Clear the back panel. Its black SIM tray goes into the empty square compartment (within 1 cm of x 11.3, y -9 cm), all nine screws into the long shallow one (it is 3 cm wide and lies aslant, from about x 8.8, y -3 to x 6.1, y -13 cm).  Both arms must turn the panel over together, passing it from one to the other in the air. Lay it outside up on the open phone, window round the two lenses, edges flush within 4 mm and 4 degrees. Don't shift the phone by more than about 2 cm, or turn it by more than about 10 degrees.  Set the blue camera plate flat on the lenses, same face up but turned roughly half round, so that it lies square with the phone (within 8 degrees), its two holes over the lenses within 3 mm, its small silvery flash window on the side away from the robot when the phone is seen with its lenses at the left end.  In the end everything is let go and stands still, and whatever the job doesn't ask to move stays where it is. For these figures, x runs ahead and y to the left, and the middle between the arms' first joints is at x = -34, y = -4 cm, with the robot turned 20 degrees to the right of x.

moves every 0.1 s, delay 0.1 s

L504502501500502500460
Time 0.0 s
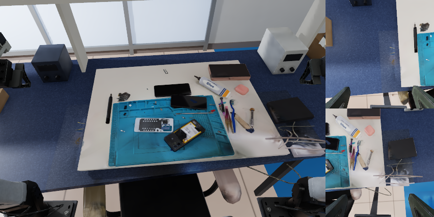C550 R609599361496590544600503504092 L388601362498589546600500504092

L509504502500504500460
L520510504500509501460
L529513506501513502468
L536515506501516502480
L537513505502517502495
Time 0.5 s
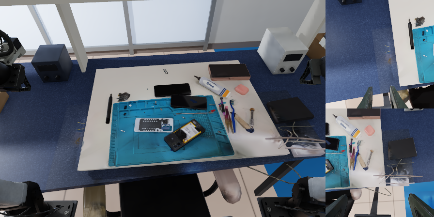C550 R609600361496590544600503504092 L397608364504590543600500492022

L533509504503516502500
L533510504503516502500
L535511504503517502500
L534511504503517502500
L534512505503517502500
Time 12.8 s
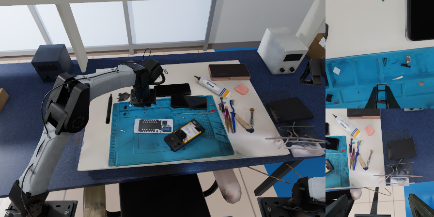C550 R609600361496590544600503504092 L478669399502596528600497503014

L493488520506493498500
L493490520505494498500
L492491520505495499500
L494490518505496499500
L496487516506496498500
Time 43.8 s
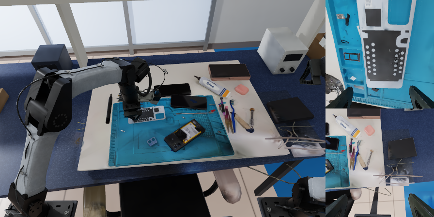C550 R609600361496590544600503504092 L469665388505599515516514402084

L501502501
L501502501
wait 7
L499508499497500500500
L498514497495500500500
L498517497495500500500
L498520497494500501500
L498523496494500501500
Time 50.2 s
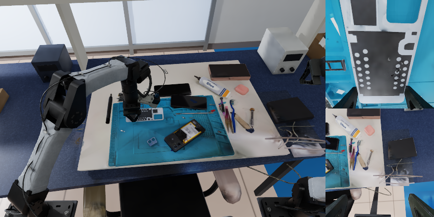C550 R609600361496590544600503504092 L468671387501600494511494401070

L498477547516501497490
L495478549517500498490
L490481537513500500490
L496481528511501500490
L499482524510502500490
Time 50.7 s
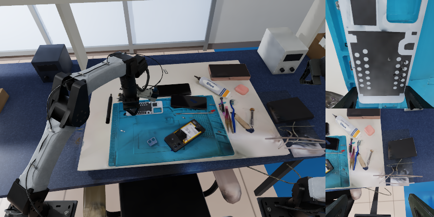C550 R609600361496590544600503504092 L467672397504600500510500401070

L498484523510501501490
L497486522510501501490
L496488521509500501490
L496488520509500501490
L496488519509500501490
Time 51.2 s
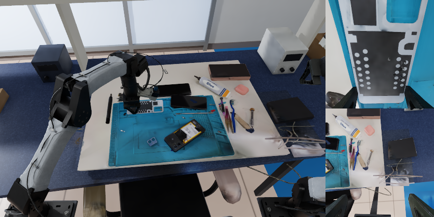C550 R609600361496590544600503504092 L467672398504600501509501400070

L496488518509500501490
L496488518508500501490
L496488518508500501490
L496488518508500501490
L496489514507500501490
L497489510506499501490
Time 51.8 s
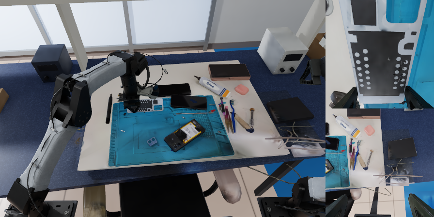C550 R609600361496590544600503504092 L467671401504600505509504400070

L498490507504499501490
L499491504503499500490
L500491503
L501493500
L502493499
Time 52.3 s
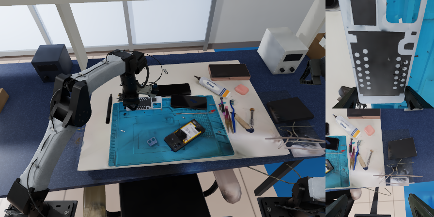C550 R609600361496590544600503504092 L466671403503600508509507401070

L502494499
L502494499
L502494499
L502494499
L501494499
L501494500
L501495500
L501496499
L501498499
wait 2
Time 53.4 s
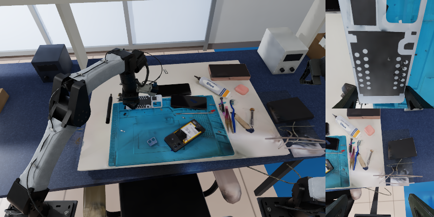C550 R609600361496590544600503504092 L466669403503600509509509401070

L500502498
L500502499
hold
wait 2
L502501499502500500490
L503500499504501500490
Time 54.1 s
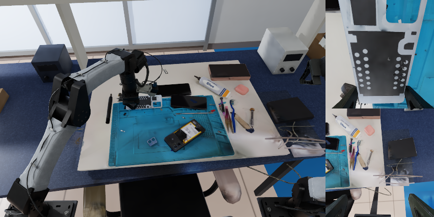C550 R609600361496590544600503504092 L466670404504600509509509401070

L502499497506500501490
L500497498507500502490
L499496498508500502490
L500497497507500503490
L501498496506500503490
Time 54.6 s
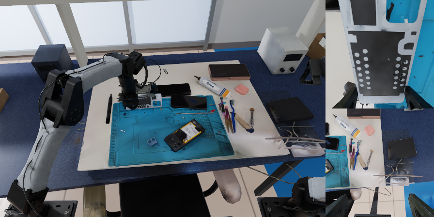C550 R609600361496590544600503504092 L466670404505598517511517402070

L501498497507500503490
L500498497507500503490
L500497497507500503490
L500497498507500503490
L500498498507500503490
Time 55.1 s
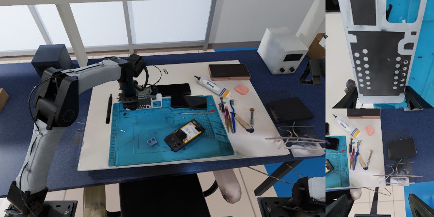C550 R609600361496590544600503504092 L466669403504596526511526404070

L500498497506500503490
L500498497506500503490
L501498498507500503490
L501497497507500503490
L500498497507500504490
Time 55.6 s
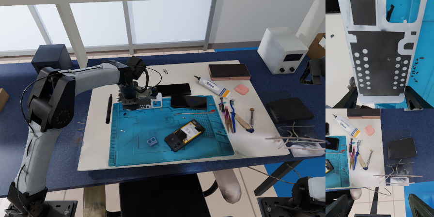C550 R609600361496590544600503504092 L466669403504594534511534406070

L500498497507500504490
L499498498507500503490
L499498497507500503490
L499497497508500503490
L500497497509500504490
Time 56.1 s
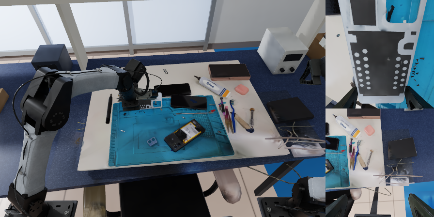C550 R609600361496590544600503504092 L466668403503590543511542410070

L500497496510500504490
L499497496511500504490
L498498496510499504490
L497498496509499505490
L498499497506499505490
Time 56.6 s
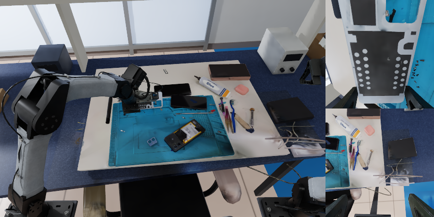C550 R609600361496590544600503504092 L467667402503584554511554416070

L498499498503500504490
L499499499502500503490
L499499499502500503490
L499499499502500503490
hold
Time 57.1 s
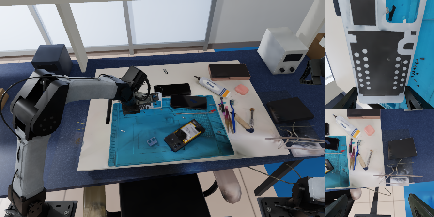C550 R609600361496590544600503504092 L466667402500583556510556417070

hold
hold
hold
hold
R495501501501498501494 L501493500
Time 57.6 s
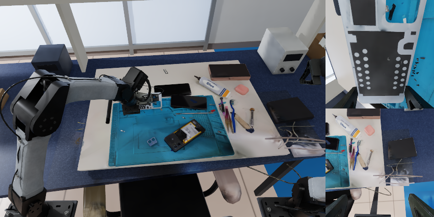C550 R609600361496590544600503504092 L466667401499582557509557418070

R491502501502496502494 L501487500
R480506503505492505500 L502475499499502496490
R468508503507487508500 L504465500498502491490
R457509502509483511500 L510468498497505483490
R451510502511481512500 L517475495496507478490
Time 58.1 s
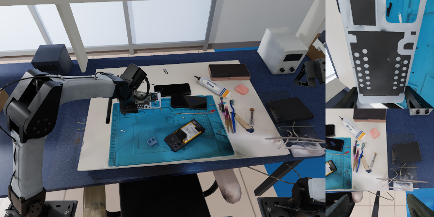C550 R603602363488586549599507512087 L466660399503583555509555417070

R461507500507484510500 L513488496496506481490
R460508499507484511500 L509501489492507482490
R457508502509482512500 L510506486490508481490
R463508498506485510500 L508505488491506484490
R461508497506484511500 L510500488491507482490
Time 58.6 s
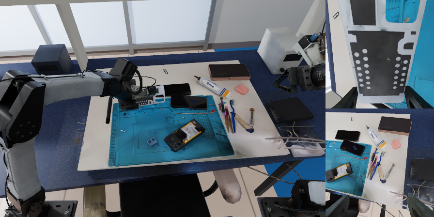C550 R589606364468577555593516532087 L470656396526582551514549414070

R457508500509482511500 L512497487491507479490
R464507497506485510500 L509499489492506482490
R462508496506484510500 L510499487491506481490
R458508498508483511500 L512499485490507478490
R464507495506485510500 L509499487490506482490
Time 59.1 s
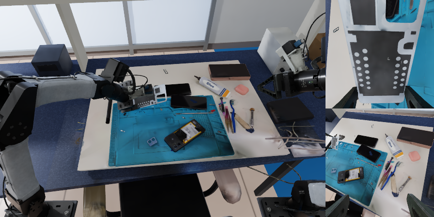C550 R576610367450565557584519551087 L473654393546576545517542411070

R463509494505484511500 L510498485489507481490
R459508497507483512500 L512496485490508478490
R465507494504485510500 L510497486491506481490
R464510492503484510500 L509497484489507481490
R459511496505483512500 L511495483489508479490
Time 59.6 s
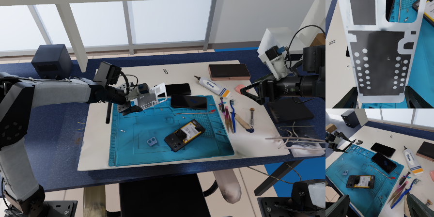C550 R564612368434552554571520568087 L476653389564568536518533407070

R466513495502485510500 L508495486490507482490
R465518493500485509500 L508496484489507481490
R461515496503483511500 L509495483489508479490
R467514494501485509500 L507497485489507483490
R466519492499484508500 L507498483487508482490
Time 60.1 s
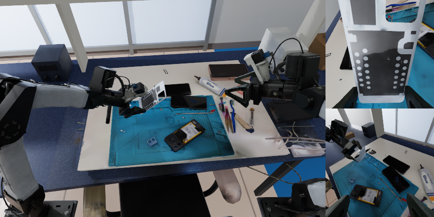C550 R551616370419537545554518582087 L480650385580553528517524405070

R461516494503483510500 L508498482487509480490
R468515493501485508500 L505503484487508484490
R468521491498484507500 L504508481484509484490
R463517494502482509500 L506509482484510482490
R469516492501485507500 L503515484483508486490
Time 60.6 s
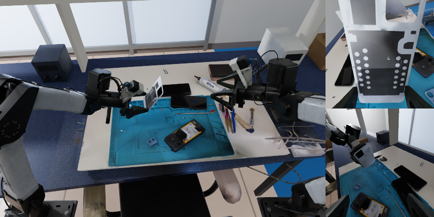C550 R538618372408521533536510593087 L484643381593530520514522403070

R468522490498484506500 L503520480480510487490
R464518493502482508500 L505517479481511484490
R470516493500485507500 L504518482482510488490
R468516494500484506500 L503523481478510491490
R464506497505483509500 L504519482480510489490
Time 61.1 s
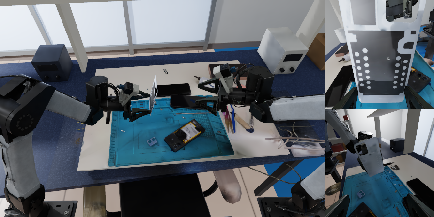C550 R526625372402511517518507598087 L486641377599511510509513401070

R468506497503485507500 L503519485482509492490
R467510496500487505500 L500526487479508497490
R464504497502488505500 L501524490483507498490
R465502498502490504500 L501521491486506499490
R469503497499493502500 L501523493486505501490
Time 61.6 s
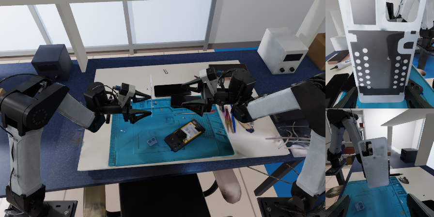C550 R512628372400501502502500600087 L486640375600499504504506400070

R473500498499496501500 L501521494489504502490
R475497499 L500521495491504502490
R478498500 L500522495492504503490
R482501503 L500522496492503503490
R486503504 L500522496492503503490
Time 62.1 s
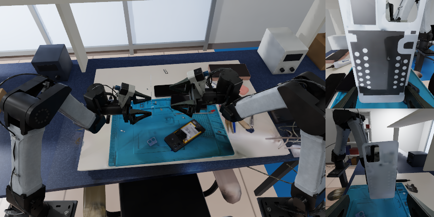C550 R504627371400500497497499600087 L487641374600498503503502400070

R487503504 L500518497494502502490
R487503503 L500510498496502501490
R486502503 L500504499
R486502502
R487502503
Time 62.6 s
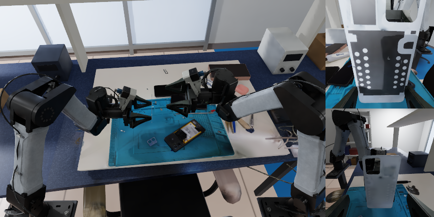C550 R501627371400500497497499600087 L487646373600500501501496400070

R490502503
R493503503
R494503503
R494503502 L500498501
R494503502 L500498501
R495503502
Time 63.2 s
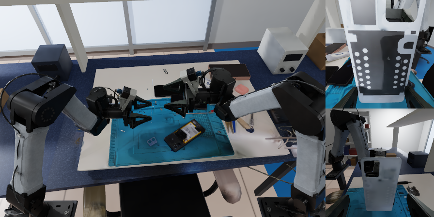C550 R499627371400500497497499600087 L487646373600500500500495400070

R496503501
R498501501
hold
hold
hold
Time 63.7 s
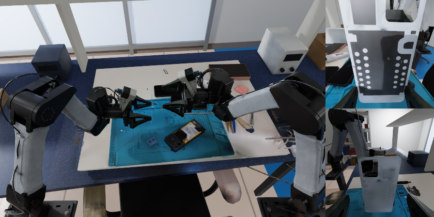C550 R498628372400500498498501600087 L487646373600500500500496400070

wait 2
R496501500500499501500
R492501500
R487501500498499502500
R486499500499500503500
R487498501499500503500
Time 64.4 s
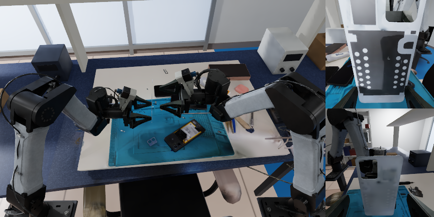C550 R495629371400499496496502600087 L487646373600500500500496400070

R493498502
R494497502
R494496501
R492497501
R494498501
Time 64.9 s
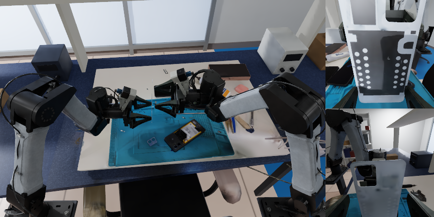C550 R491628372400498496496503600087 L487646373600500500500496400070

R495499501
R494499501
R495500501
R497500500
hold
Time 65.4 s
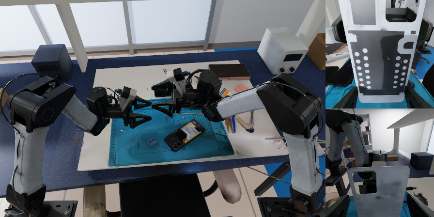C550 R489628372400497496496503600087 L487646373600500500500496400070

hold
hold
R500501501499500500475
R500501500499500500475
R500501500500500500488
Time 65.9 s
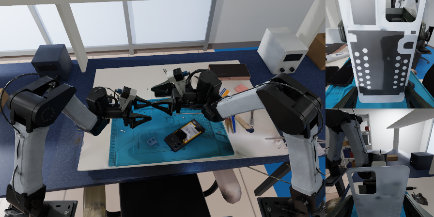C550 R489628372400497497497503600071 L487646373600500501501496400070

R500500501500500500492
R500500501500500500492
R500500501500500500492
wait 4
L501499500500500500519
L501500500500500500519
L500500500500500500513
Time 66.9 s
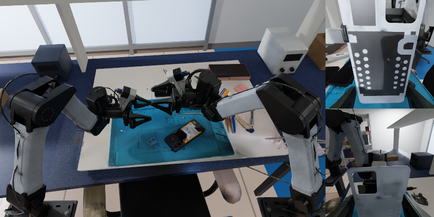C550 R489628372400498497496503600071 L487646373600500501501496400087

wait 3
L493501500
L485501501
L472501499500501502462
L459502497500502504462
L466501494501502504482
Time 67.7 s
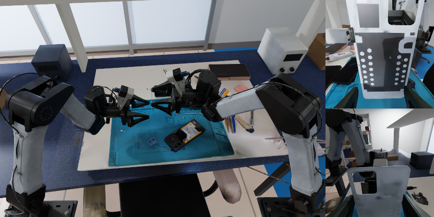C550 R489628372400498497496503600071 L481647375600502502502493400051

L476497486506507508500
L483500480508511514500
R503501500501500498490 L483494479518514515500
R505502501502500496490 L486482489531516511500
R507504498505498491490 L489481494537517509500
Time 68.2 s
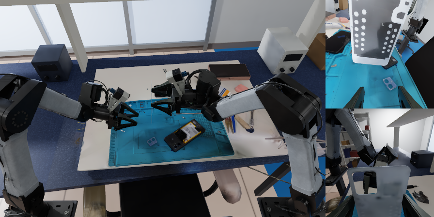C550 R489631372400501497497507600071 L473651366596526487494476403051

R509502494510496488490 L491488495536518510500
R512493492517494487490 L489494495532517513500
R514485493522491487490 L489497496529517515500
R512482493525489488490 L488499496526516516500
R511483492526488488490 L488501494522516518500
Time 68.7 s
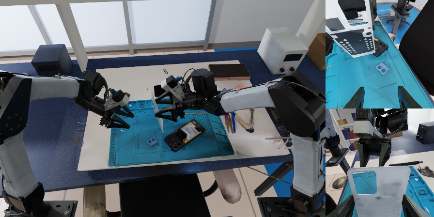C550 R493641369406531491494510599071 L468650362584549477476496403051

R510487493526488488490 L489501492519516519500
R510489496526488487490 L489500491517515519500
R509491498526488487490 L487500492516514520500
R509492499525489486490 L486500491515514520500
R508494498524489485490 L486500491514514521500
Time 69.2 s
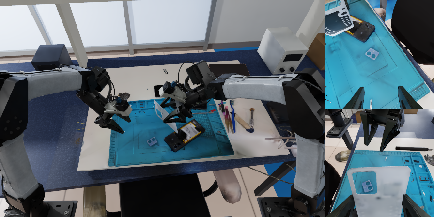C550 R499645365420558485481499598071 L464652357562573472458501409051

R506496496522488484490 L485500491513513521500
R506498496521488484490 L485500492512512520500
R506502497519489483490 L485499492511511520500
R508508497517489482490 L488498495509509515500
R508511497516490480490 L491497497508507511500
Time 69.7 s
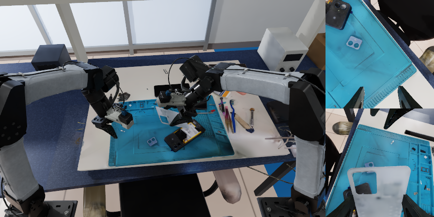C550 R504646362440579489467488594071 L460654352535590473444497417051

R508516497515490479490 L493496500505504506500
R509520497514490478490 L496494500503502503500
R510521497513491478490 L498493500
R511520498512491478490 L500493499
R511518498512491477490 L500493498
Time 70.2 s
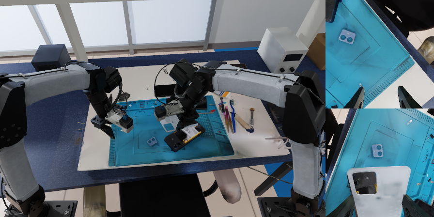C550 R508651359467594497454487588071 L458654352529592475442496419051

R511519498512491477490 L501494499
R509520499509493481490 L501495499
R507520500506494486490 L501498499
R506519501504496489490
R504516499502496492490
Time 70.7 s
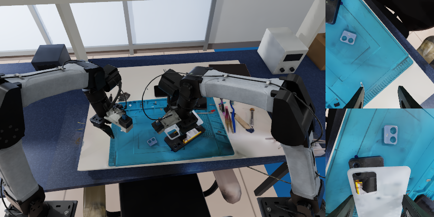C550 R512658359489599505445490583071 L458653352530593476441498419051

R502513497501496493490
R501512496500496495490
R500513497499497496490
R500513496498497497490
R500513496497497497490
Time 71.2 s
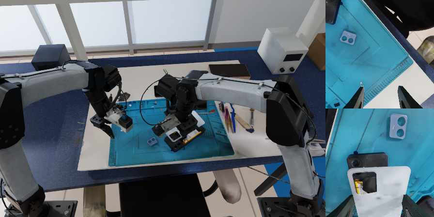C550 R513661359495600506444492582071 L458653352530593476441498419051

R499510496498497498490
R498507496498497499490
R498505496499497499490
R498505496499497499490
R498505496499497499490
R498505496498497499490
R499504497
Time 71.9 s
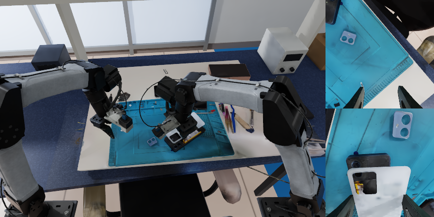C550 R513663359496600505443494582071 L458653352530593476441498419051

R499503497
R499500498
R499500498
R499500498
hold
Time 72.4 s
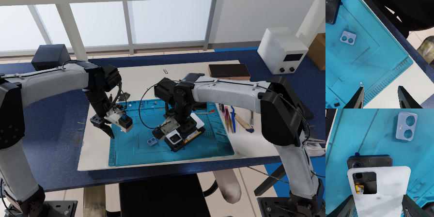C550 R513663358497600505442495581071 L458653352530592476441498419051

hold
R500502496499499499490
R501505494498498498490
R502509494498498497490
R502512496498498497490
R503512498498499497490
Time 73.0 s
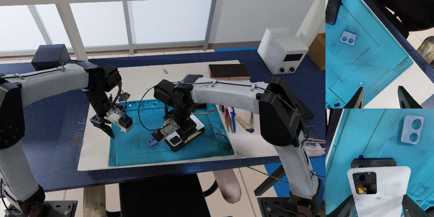C550 R513665357499600502440497580071 L458653352530592476441498419051

R503511499498500497490
R502508499
R502507500499500498490
R502507500
R502508500499500498490
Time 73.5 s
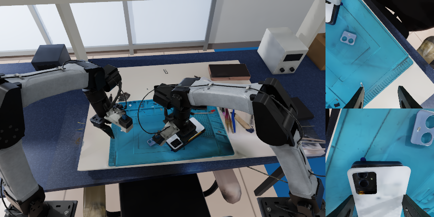C550 R514669356502600500440501580071 L458653352530592476441498419051

R502507499
R501505500
hold
hold
hold
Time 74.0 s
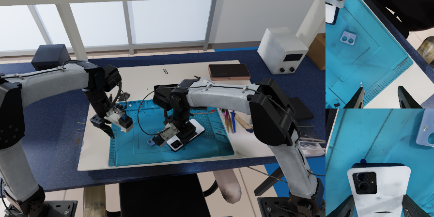C550 R514670356503600499440503580071 L458652352530592476441498419051

R501501501500502499490
R502501501500503499490
R502501501501503499490
hold
hold
hold
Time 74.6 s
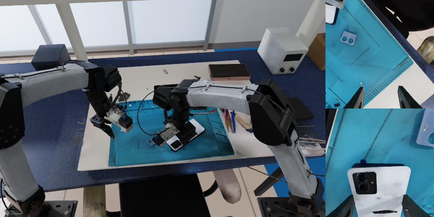C550 R514670356504600499440503580071 L458652352530592476441498419051

hold
R502500501
R502501501
hold
hold
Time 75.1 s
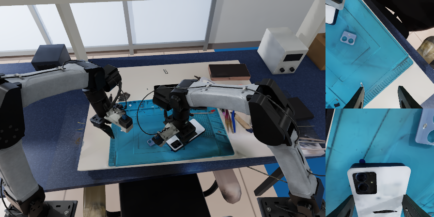C550 R514670356504600500441503581071 L458652352530592476441498419051

hold
hold
hold
hold
R501501499499500500514
R501500499499500500513
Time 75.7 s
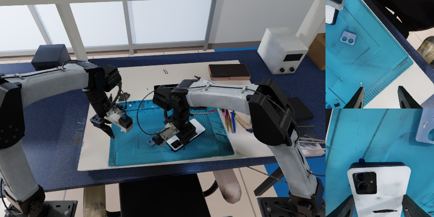C550 R514671356505600500442503581074 L458652352530592476441498419051

R501500499499500500508
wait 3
R498491501501500502500
R496482502503500504500
R495473503504500506500
R494464504505500508500
R501458504506503509500
